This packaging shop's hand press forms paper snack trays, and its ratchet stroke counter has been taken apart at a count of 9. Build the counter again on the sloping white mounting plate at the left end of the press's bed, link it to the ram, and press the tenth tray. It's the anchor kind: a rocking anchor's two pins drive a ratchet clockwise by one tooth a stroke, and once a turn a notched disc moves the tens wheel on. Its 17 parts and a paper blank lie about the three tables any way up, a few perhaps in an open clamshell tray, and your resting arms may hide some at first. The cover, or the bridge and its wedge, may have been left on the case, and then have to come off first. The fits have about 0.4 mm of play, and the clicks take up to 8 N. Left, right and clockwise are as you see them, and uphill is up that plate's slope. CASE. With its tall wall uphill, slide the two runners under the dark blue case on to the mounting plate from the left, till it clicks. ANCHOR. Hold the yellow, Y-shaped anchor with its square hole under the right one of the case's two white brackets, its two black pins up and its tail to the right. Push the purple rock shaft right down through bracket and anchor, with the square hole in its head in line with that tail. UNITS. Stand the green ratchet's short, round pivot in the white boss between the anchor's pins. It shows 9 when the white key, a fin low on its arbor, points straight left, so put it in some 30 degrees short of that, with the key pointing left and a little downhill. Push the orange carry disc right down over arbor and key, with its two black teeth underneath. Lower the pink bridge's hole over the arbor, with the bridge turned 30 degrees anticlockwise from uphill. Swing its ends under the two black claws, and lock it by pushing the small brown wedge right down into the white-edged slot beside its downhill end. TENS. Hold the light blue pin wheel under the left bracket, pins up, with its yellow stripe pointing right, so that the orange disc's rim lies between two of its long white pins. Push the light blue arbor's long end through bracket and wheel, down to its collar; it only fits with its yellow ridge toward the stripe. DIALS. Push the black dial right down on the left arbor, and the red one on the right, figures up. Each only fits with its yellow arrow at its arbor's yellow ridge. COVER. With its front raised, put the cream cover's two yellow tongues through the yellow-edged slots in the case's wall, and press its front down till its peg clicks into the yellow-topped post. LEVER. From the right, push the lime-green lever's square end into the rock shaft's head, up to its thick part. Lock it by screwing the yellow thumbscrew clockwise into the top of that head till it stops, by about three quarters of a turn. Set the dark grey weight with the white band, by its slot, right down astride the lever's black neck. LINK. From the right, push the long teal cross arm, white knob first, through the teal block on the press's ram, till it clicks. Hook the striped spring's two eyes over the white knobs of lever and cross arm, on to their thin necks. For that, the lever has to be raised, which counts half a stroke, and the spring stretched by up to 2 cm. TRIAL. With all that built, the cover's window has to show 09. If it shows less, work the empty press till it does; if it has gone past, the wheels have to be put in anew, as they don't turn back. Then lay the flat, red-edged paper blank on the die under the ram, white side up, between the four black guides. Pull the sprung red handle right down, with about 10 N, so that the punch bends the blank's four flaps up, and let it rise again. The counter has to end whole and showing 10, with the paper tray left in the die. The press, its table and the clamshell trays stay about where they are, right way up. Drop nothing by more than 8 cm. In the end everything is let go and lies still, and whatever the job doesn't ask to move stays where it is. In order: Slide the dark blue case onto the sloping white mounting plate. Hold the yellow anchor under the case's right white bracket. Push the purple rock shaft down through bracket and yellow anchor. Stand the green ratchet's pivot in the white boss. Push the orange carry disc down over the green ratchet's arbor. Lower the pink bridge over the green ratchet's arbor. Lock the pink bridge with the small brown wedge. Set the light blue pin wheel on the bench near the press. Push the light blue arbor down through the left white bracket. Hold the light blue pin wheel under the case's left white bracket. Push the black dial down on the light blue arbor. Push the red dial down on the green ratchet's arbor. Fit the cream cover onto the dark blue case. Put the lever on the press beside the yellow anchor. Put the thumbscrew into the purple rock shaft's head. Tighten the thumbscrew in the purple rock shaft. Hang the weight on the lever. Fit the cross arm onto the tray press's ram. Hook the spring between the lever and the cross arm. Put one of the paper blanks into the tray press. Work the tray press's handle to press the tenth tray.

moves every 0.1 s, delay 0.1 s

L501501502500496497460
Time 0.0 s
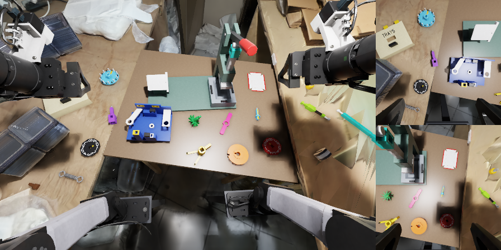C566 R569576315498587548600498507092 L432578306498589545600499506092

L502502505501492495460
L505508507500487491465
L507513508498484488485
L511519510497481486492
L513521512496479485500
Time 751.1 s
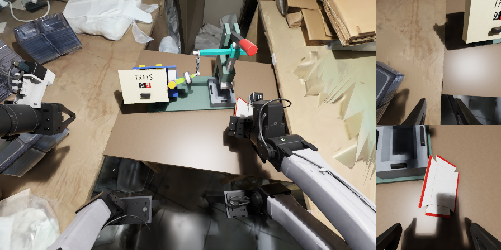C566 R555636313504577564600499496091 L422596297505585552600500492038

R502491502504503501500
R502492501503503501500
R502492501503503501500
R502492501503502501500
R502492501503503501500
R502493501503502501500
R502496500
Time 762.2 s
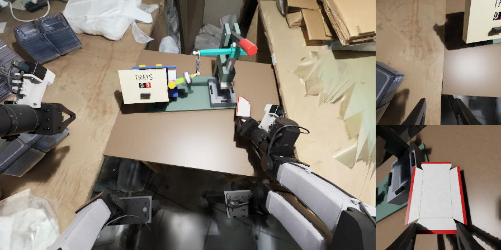C566 R557641317480556580583554483052 L422596297505585552600500492038

R504499501497494479500
R503496503498493475500
R500494504499493473500
R499494505499493473500
R496495506499494473500
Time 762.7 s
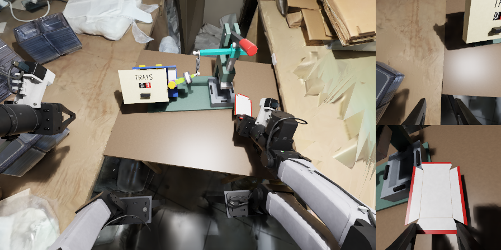C566 R556639319487560579594532492052 L422596297505585552600500492038

R494495507500494474500
R490494510501495477500
R488494512502497480500
R487496514501499486500
R486497516502500491500
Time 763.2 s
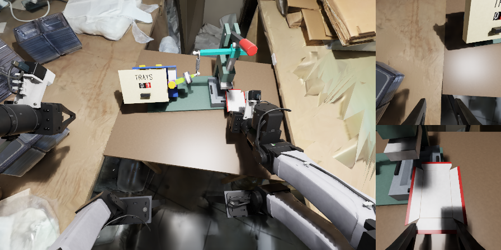C566 R550635323492561579600506505052 L422596297505585552600500492038

R487498518502502495500
R486497520503502498500
R486495523504502499500
R487494524504502500500
R489495523504502501500
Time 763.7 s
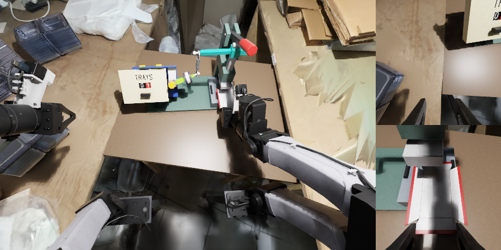C566 R543636328494563577600499509052 L422596297505585552600500492038

R490496522504501501500
R492497520504501501500
R493498520504501501500
R494498519504501501500
R495498517504501501500
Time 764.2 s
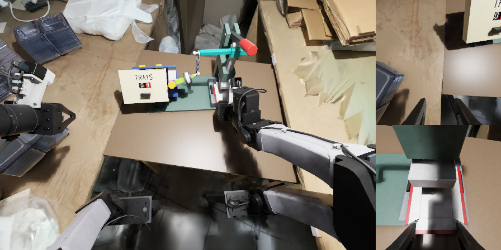C566 R541637335493564577600499509052 L422596297505585552600500492038

R496497513504501501500
R498498512503501502500
R498499513503501501500
R498500512503501501500
R498500511503501501500
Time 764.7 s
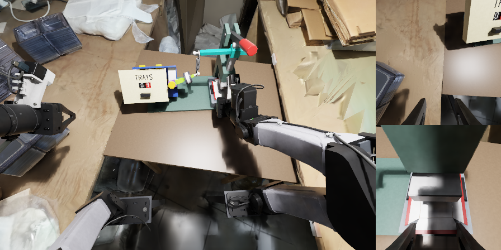C566 R540637338493563577600499509052 L422596297505585552600500492038

R500501508502502501500
R501502507
R501501506
R501501505
R500501505
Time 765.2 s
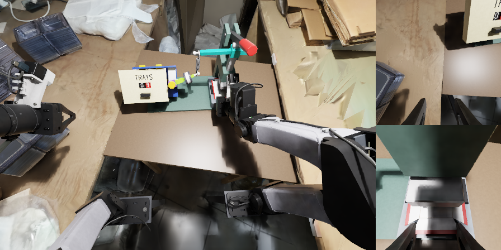C566 R540637339494563577600499509052 L422596297505585552600500492038

R500500505
R500501505
R500500505
R500501504
R500500502
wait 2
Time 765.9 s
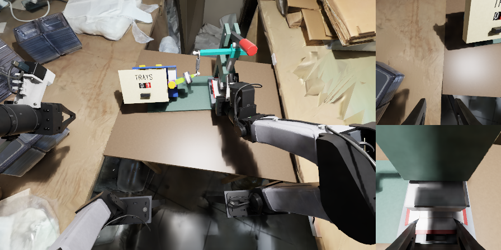C566 R539638340493562578600500509052 L422596297505585552600500492038

hold
hold
R501501499
R501501499
hold
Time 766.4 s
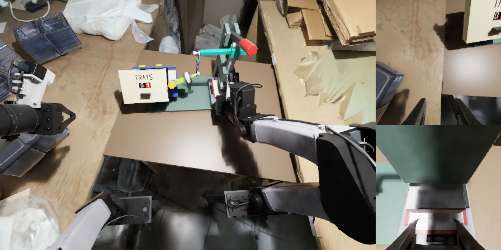C566 R539637340493562578600500508052 L422596297505585552600500492038

hold
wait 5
R500502499
R500503499499500499500
R500504498
R500505498498500499500
